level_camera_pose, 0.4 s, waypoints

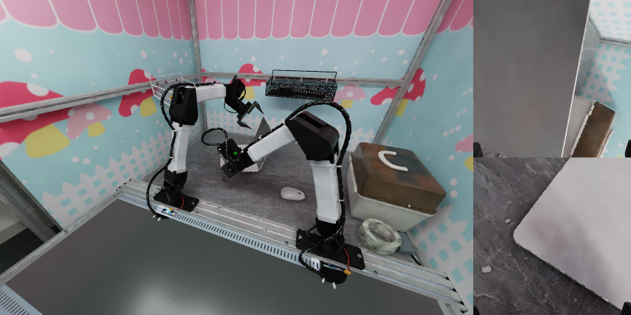R -28 486 664, -19 66 73, 79 -34 51, 99. L 103 311 870, 77 64 9, 62 -77 16, 100. Camera 554, 0 54 84, 100 0 0
R493622416481566573579466551099 L526578468577564509562423516100

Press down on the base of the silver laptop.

R494617416481564575580467549100 L525573468577562513561422513100
